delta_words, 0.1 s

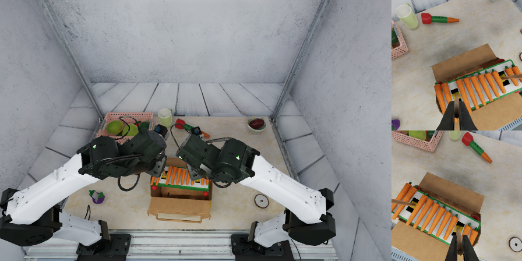R 11 534 328, -22 79 58, 94 0 35, 7. L -116 534 340, 28 78 57, 90 0 -44, 7. Camera 875, 0 75 66, 100 -1 0

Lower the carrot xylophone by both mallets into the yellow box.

R down 1 away 2 tipaway 0 close 7 L right 1 down 1 near 2 tipnear 1 close 7
